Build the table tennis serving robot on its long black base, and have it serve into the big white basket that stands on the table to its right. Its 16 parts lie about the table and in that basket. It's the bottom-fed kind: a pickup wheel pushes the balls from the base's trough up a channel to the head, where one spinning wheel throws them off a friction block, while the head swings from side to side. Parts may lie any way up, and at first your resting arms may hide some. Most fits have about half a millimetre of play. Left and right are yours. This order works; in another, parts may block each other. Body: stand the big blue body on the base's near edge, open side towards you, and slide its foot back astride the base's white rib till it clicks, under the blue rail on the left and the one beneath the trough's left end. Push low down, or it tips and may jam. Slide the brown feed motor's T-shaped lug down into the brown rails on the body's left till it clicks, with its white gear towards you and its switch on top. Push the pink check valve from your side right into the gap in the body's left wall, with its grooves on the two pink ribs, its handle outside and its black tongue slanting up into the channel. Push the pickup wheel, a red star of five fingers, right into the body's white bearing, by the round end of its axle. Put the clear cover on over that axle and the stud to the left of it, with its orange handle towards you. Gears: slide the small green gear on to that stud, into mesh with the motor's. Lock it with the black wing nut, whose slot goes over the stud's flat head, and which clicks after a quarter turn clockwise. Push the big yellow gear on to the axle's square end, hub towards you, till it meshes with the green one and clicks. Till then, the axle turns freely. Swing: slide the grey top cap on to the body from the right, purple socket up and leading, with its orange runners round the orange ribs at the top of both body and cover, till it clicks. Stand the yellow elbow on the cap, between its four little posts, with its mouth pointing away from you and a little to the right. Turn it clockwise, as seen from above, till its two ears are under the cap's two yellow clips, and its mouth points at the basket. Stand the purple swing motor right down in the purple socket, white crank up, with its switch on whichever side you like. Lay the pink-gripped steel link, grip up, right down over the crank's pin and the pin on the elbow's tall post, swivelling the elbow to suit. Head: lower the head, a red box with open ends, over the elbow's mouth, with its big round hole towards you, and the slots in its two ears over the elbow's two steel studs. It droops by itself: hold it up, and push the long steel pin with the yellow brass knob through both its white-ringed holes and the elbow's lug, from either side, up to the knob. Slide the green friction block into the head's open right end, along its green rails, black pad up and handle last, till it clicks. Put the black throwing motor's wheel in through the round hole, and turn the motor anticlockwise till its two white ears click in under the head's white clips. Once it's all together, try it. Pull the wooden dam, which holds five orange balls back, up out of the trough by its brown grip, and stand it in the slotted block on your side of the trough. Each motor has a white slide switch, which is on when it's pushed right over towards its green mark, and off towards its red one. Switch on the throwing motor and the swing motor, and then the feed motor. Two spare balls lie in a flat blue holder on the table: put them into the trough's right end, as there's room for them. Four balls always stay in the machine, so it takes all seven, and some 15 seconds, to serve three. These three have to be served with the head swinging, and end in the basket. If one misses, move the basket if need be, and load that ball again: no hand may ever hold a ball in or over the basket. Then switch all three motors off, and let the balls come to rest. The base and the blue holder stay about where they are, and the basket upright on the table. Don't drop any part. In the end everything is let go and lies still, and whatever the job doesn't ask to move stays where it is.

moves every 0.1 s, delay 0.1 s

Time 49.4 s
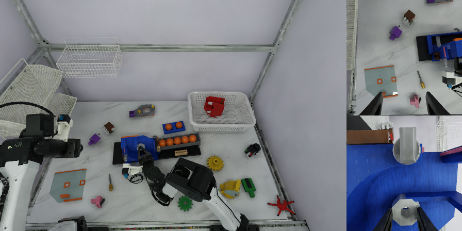C550 R457702365454500589499400500034 L406661342498587549600501503057

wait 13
R500501500499500499527
R500501500499500499527
R500502500499500499524
R502505499500500495500
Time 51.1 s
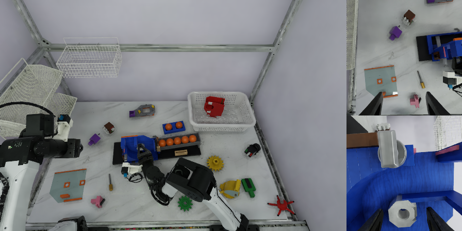C550 R456700366454498589506400501059 L406661342498587549600501503057

R503509499500500492500
R503510499500500491500
R503510498500500491500
R502510498500500491500
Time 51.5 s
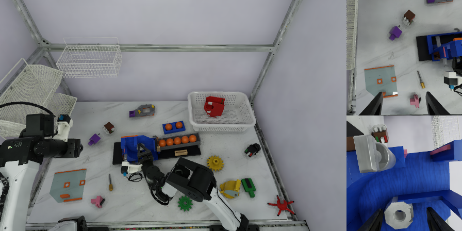C550 R456700366454498589507400501059 L406661342498587549600501503057

R503510498501501490500
R503510499501501490500
R503510499501501490500
R503511499501500490500
R502511499500500490500
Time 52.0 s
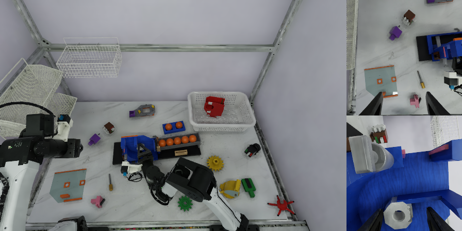C550 R456700366454497589508400501059 L406661342498587549600501503057

R502511498500500489500
R502512498500500489500
R503512498500500489500
R503512499500501489500
R503512499500501489500
R503512499500501489500
R503512499500500489500
R503512499500500489500
R502512498500500489500
R502512498500500489500
R503512498500501489500
R503512499500501489500
R503512499500501489500
R503512499500500489500
R503512499500500489500
R503512499500500489500
R503512498500500489500
R502512498500501489500
R502512498500501489500
R503513498500501489500
R503512499500500489500
R503512499500500489500
R503513499500500489500
R503513498500500489500
R503513499500501489500
R503513498500501489500
R503513498500500489500
R503513499500500489500
R503513499500500489500
R503513498500500489500
R503513498500500489500
R503513498500500489500
R503513498500500489500
R503513498500501489500
R502513498500500489500
R503512498500500490500
